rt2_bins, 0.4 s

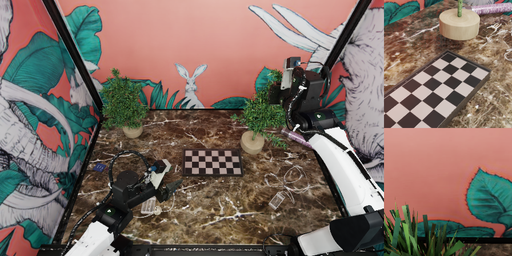R 456 -233 420, 96 -2 -27, -1 -100 1, 13. L 221 119 212, 60 -76 -25, -78 -62 1, 61. Camera -116 55 880, 64 0 -77, 0 -100 0

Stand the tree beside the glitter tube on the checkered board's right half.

0 116 171 128 129 129 136 255 128 128 128 128 128 128 89
